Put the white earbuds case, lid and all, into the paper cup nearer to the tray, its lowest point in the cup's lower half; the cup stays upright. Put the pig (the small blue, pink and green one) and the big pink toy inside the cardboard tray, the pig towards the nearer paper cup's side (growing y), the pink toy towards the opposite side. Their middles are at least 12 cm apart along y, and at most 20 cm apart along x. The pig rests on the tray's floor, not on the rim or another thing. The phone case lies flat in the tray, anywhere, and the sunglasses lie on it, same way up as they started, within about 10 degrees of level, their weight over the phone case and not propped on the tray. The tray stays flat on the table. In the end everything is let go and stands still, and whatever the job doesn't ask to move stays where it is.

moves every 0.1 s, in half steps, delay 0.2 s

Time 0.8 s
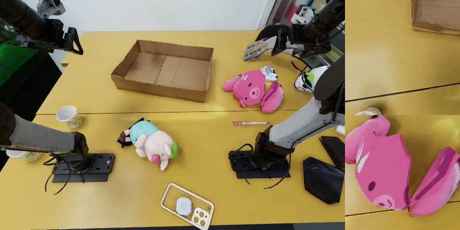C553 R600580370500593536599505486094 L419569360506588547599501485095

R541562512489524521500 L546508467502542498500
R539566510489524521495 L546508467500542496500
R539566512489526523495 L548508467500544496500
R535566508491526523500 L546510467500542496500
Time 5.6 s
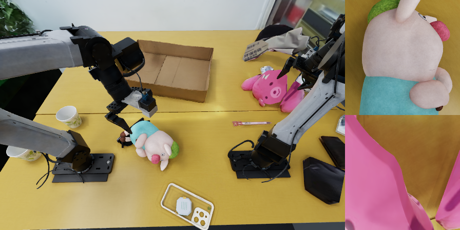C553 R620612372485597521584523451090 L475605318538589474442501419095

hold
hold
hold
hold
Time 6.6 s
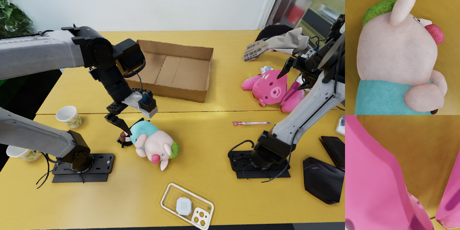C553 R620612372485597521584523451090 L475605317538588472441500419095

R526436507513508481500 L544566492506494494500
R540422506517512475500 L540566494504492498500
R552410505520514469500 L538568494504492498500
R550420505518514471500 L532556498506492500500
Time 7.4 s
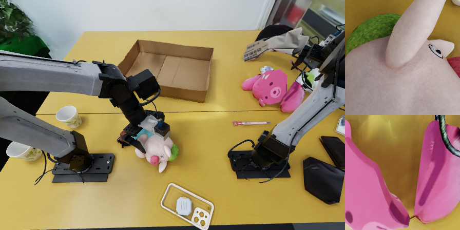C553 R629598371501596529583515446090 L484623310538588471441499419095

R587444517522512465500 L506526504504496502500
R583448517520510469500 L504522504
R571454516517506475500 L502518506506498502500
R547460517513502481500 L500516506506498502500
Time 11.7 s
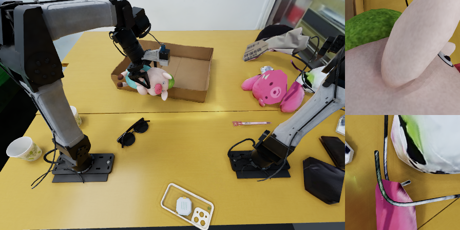C553 R647590373523589540580506440090 L480603367540591491476500403085

L489466559491484486490
L485468555491484488490
L483470557491482486490
L487470547491484486490
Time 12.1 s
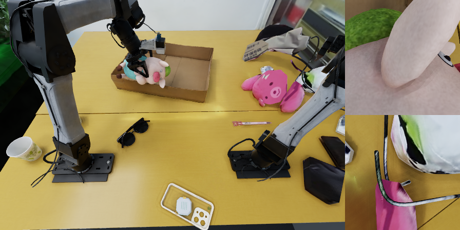C553 R647590373523589540580506440090 L476602382541591497487502401085

L485476549491484486490
L485482553491486486490
L490482541491488486490
L488496541491492486490
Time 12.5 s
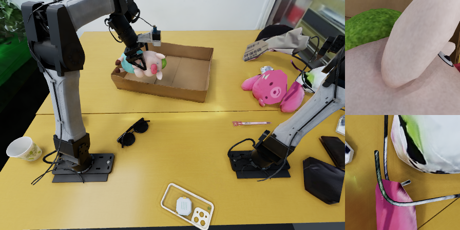C553 R647590373522589539580506440090 L471603395541591501496502400084

L488506541493494486490
L490506541493498486490
L496516528493500486490
L501514514495502486490
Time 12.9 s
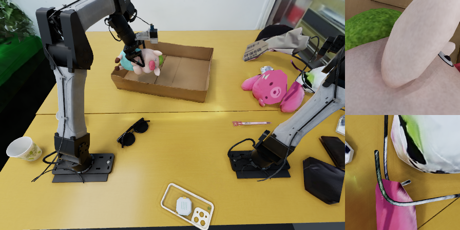C553 R647590373522589539580506440090 L467607405541591502502501400084

L506512502497504486490
L510510501497504486490
L510508503497502486490
L508504504497502484490
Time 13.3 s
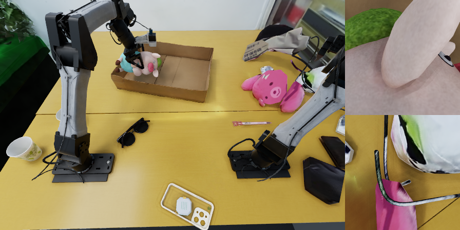C553 R647590373522589539580506440090 L465612409541591501503499400084

L508502502497502486490
L508502498497502486490
L512502495497502486490
L512502493495502486490
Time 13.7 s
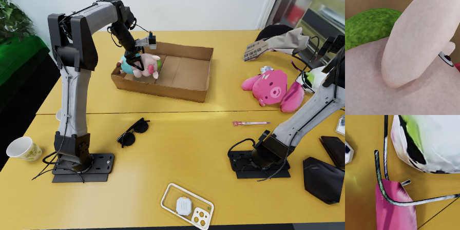C553 R647590373522589539580506440090 L465616411541591501503500400084

L512496495497502484490
L512490495497502484490
L512488491497502486490
L512482491497502486490
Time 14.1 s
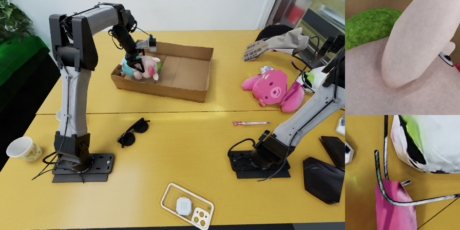C553 R647590373522589539580506440090 L465619411541591501503500400084

L512480491497502486490
L512478491497502486490
L512476491497502486490
L512478491497502486490
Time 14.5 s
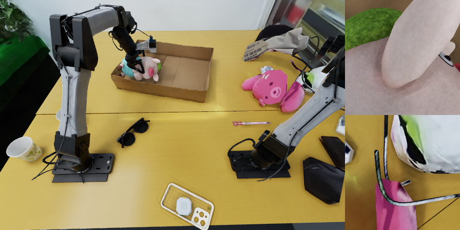C553 R647590373522589539580506440090 L465620411541591501503500400084

L510480493497502488490
L508482496500502492490
L506484498
L504486500
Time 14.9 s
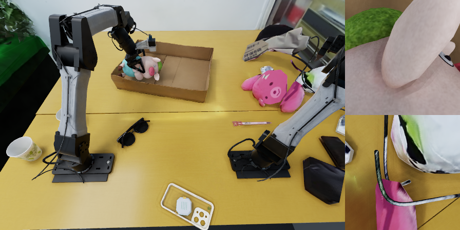C553 R647590373522589539580506440090 L465619411545589500503499400084

L502488502
L500490502
L500492502
L500492502
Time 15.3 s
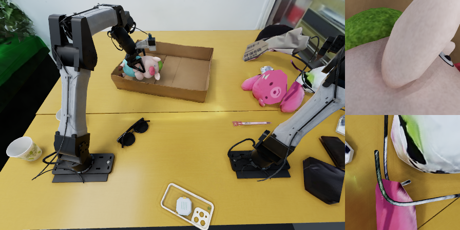C553 R647590373522589539580506440090 L466619410547588499502498400084

L500494502
L500494502
L500494502
L500496500
hold
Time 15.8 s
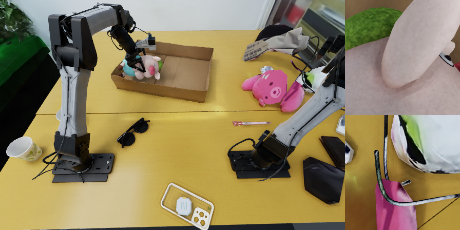C553 R647590373522589539580506440090 L466618410547588500502498400084

hold
R502510494500500500488 L498504506504498500490
R503520486502500498488 L497512514508498500490
R507540474508500492460 L495526510504498500490
R518550463515500481460 L492542504500496500490
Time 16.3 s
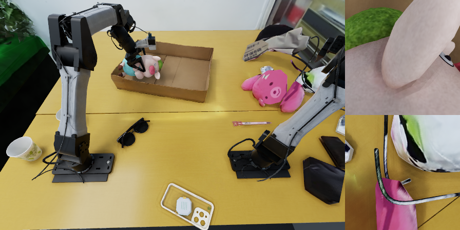C553 R646591372522590539580507440082 L466618410547588500502499400084

R521536473517498479461 L492542500
R529530484523496473464 L492540498
R534530494528492468475 L494534502500496502490
R530536492526492470492 L494528502
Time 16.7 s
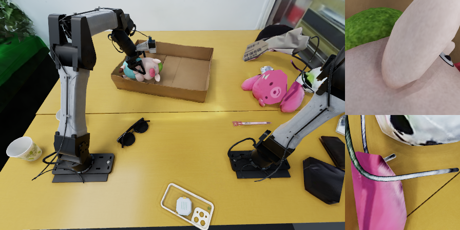C553 R645602363525589538577505437023 L466622410547588500502499400084

R532540496526492470500 L494524502
R536538504528492468500 L494522500498496502490
R535534508526492470500 L494518500
R535538514521492475500 L492516500
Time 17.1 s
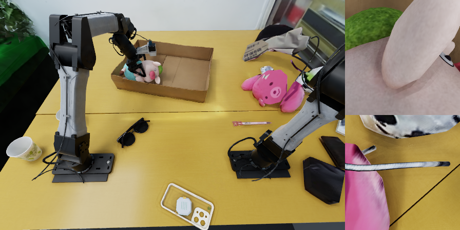C553 R646613357533583544577503436003 L466625410547588500502499400084

R537538524519492477500 L492516498
R532528526515492481500 L494516498
R525536525509492487500 L492516498496496502514
R524536529509492489500 L492516498496496502511
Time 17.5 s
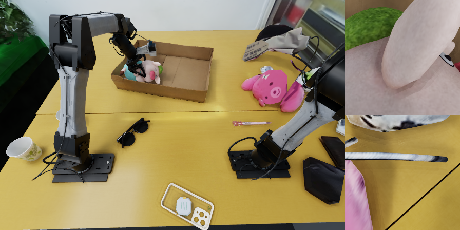C553 R648623355539578550577502437003 L466625410547588501502500400084

R522538529508492492500 L494506498498496502509
R516542527506494494500 L494494498
R513534525506494494500 L496464498
R513530525508494492500 L496436498
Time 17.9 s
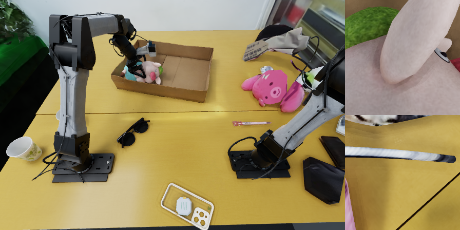C553 R650630357540576551578501437003 L466626410547588501503499400094

R506528528506494494500 L498410496
R498528530506494496500 L499402488
R498518528504496496500 L499428478494500502500
R495512526504498496500 L508442456490506503500
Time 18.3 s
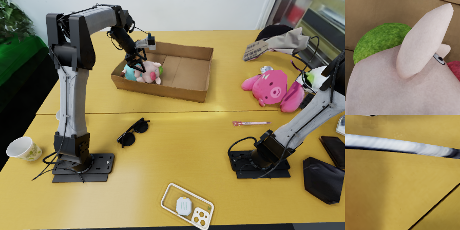C553 R650635358540575552578501438003 L466616412547588504504502400094

R493508522 L517450437490510503500
R487508523 L524446427492514502500
R491508517 L523456443496512502500
R489506517 L528472432494520502500
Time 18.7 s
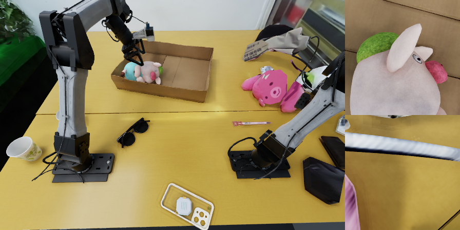C553 R648636361540574553580500439003 L466606408547588502503501400094

R485502519 L532492424492526502500
R479502523 L535502412492532502500
R474496530 L541502406494536502500
R470496530 L543500407498538500500
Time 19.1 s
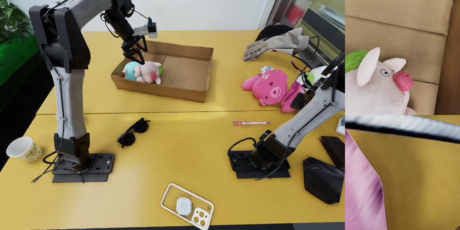C553 R646638363540575553579500439003 L470599400547588500497501400094

R464496532 L541500412500540498500
R464496532 L541508414500540498493
R466496532 L541514416500540498493
R468496530 L541516418500540496500
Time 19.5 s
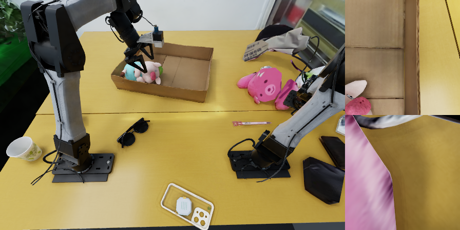C553 R639638367540575553580499440003 L476599383545589489477499403092

R468496530504504498500 L541514418500540496500
R466496530 L539514418500540496500
R464496530 L539514416500540496500
R466496530 L537516414498540494492
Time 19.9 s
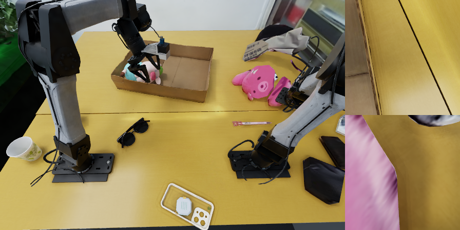C553 R633638372540575553580499441003 L482601370541589480459498409087

R466496528504504500500 L535516414498538494492
R468496528504504500500 L535516414498538496500
R475496523 L535516412498538496500
R483496519 L533516410498538496500
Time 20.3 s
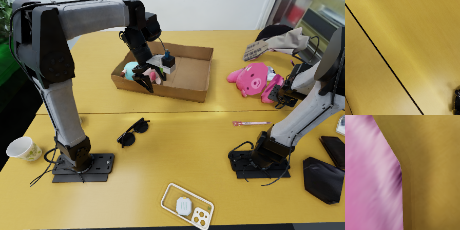C553 R626638376540575553581499441003 L487603356537589472443498418080

R489496515 L529518412496538496500
R497492510 L527518412496538496492
R500488506 L529518412496538496492
R506482504 L527520410496538496500
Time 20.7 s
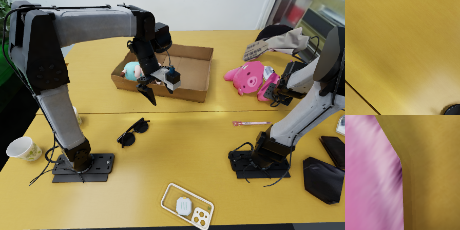C553 R623638378540574553580500440003 L491605344532589467430499429080

R514466503 L527518408496538496500
R522452501 L525518408496536496500
R526444501 L523518411496536498500
R522438505502498498505 L523518411494536498494
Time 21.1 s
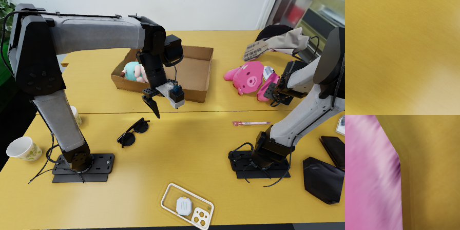C553 R622637377540575553580500440003 L495608331526588461417499444072

R514442505500496500505 L523520409494536498494
R506444508498494500500 L521522409494536500500
R502458508494492506518 L519524407494536500500
R498470508493492510518 L519524409494536500500
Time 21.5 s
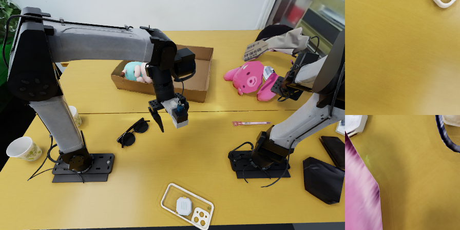C553 R626628376543573553578500438004 L499610317519588457408500460067

R496480508489490513510 L517528409492536502500
R492484508489490515517 L515532409492534504500
R493488510487490517517 L515536407492532506500
R491492511487490519509 L517538407492532508500
